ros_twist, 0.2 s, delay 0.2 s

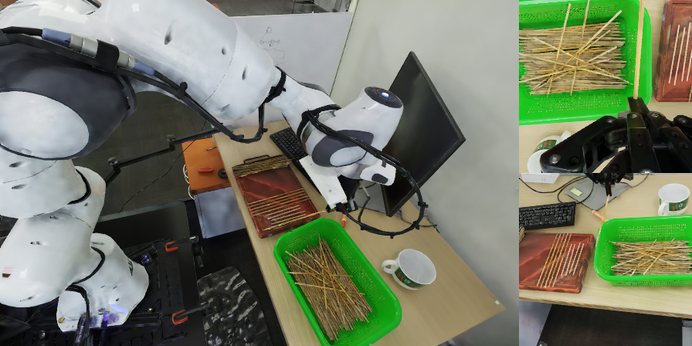R 590 -26 314, 0 1 -100, -5 100 1, 3. Camera 249 -327 875, 25 62 -74, 95 -31 6

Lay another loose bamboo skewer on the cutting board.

twist: {linear: {x: 0.019, y: 0.106, z: -0.065}, angular: {x: 0.00, y: 0.00, z: 0.00}}
gripper: {position: 0.000}
